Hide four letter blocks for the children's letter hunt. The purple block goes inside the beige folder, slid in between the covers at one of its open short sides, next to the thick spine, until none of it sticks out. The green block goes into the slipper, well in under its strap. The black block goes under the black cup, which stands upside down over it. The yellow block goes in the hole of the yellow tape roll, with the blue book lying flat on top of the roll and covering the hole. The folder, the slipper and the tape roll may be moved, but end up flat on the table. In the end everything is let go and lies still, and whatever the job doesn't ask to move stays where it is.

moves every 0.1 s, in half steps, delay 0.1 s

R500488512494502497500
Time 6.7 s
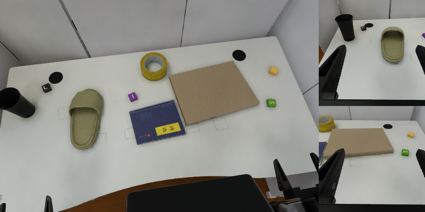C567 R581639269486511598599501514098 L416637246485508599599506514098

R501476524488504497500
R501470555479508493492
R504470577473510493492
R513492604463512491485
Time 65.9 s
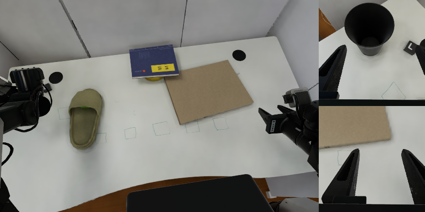C567 R579650307490565576599500513059 L378659324427557538546499589096

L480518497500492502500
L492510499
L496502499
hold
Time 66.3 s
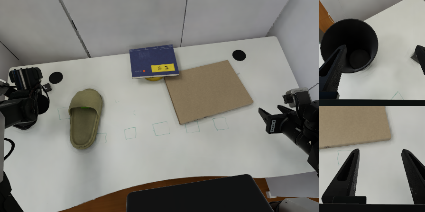C567 R579650307490565576599500513059 L374662323425556534541501591096

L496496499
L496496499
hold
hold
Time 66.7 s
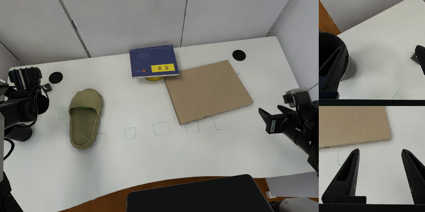C567 R579650307490565576599500513059 L374662323425556534541500591096

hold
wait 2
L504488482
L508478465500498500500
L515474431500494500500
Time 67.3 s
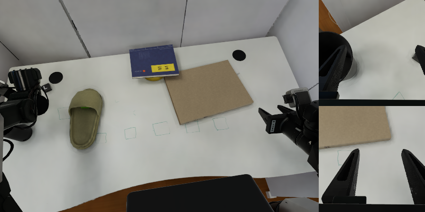C567 R579650307490565576599500513059 L374662321424556533541501591096

L520476406502492500500
L521490402500492500500
L517496413502494500500
L507506446
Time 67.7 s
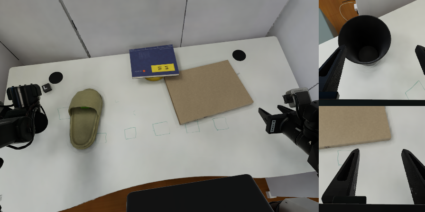C567 R579650307490565576599500513059 L376660305422556528534501594096

L500514468502498500500
L498512488
L499506494
hold
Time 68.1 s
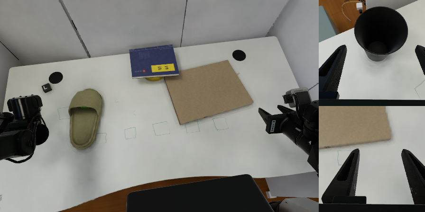C567 R579650307490565576599500513059 L377661299422556528533500594096

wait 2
L498520504
L493538509
L480556512
L468562510
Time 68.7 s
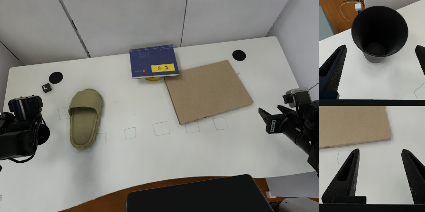C567 R579650307490565576599500513059 L375664301421554529533498594096

L461560509
L457558509
L465548508
L475540505
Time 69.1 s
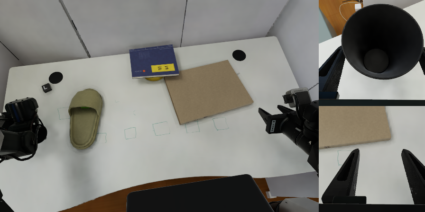C567 R579650307490565576599500513059 L368673303421555528533499594096

L489524505496500498460
L496510503498500498460
L499502504500502498460
L500502502500502500460
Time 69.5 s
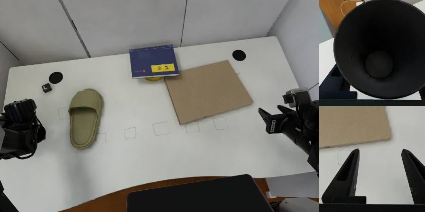C567 R579650307490565576599500513059 L365677303421556527532500595072

L500502500500500500460
L502502502500500498460
hold
hold
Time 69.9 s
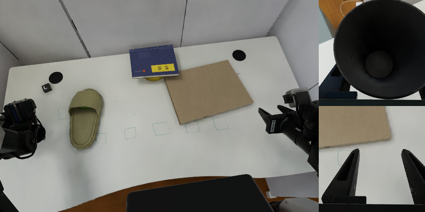C567 R579650307490565576599500513059 L365677303421556527533500595072

hold
hold
L502486500499500496490
L502472502499500492490
L503468506501496480490
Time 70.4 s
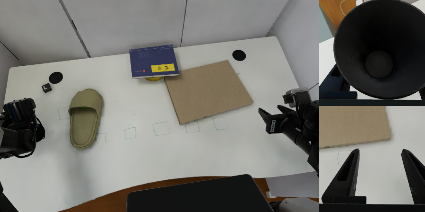C567 R579650307490565576599500513059 L366677303423558526533502594072

L500462512502492470490
L502466516503488458490
L502474514502484452490
L503484510499482447490
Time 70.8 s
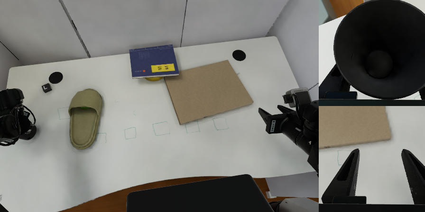C567 R579650307490565576599500513059 L369674304441578521527495596072

L505492509499480443490
L507502505497478441490
L508508501495476441490
L510512499495476443490
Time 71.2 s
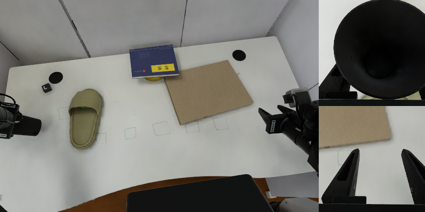C567 R579650307490565576599500513059 L373673305477596515510487599072

L510514497495476443490
L513520496495474443490
L510522497495472443490
L511534495493474447490
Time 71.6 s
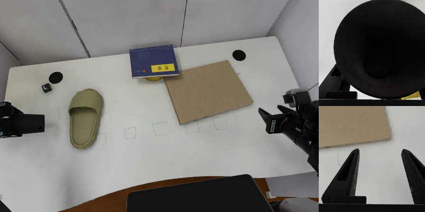C567 R579650307490565576599500513059 L378674305517598513487489599072

L508546497492476449490
L504562497494484465490
L499574496494490481490
L501560496495496491490
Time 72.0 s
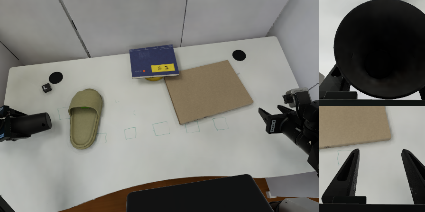C567 R579650307490565576599500513059 L380681305543589515472498596072

L501544496
L498524498500498500526
L498510500500500500526
L498502500500500502522
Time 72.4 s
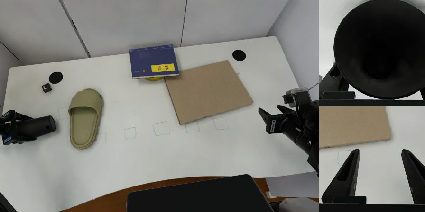C567 R579650307490565576599500513059 L381688304546588514470500595084

L498502500500500502505
hold
hold
hold
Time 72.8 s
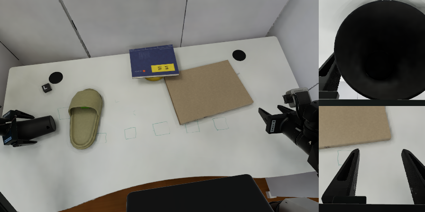C567 R579650307490565576599500513059 L380688305546588514470500595097

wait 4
L502502500497500512500
L506502503493500523500
L515496506489502541500
L521492509485504555500
L531490512484506561500
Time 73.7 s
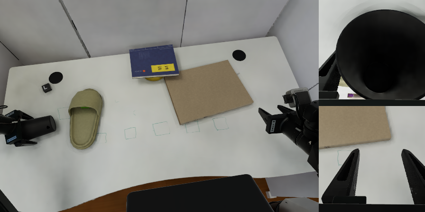C567 R579650307490565576599500513059 L380690304525597507468501595097

L533490512484506564500
L533492512482506562500
L533494512482506560500
L529500510483504552500
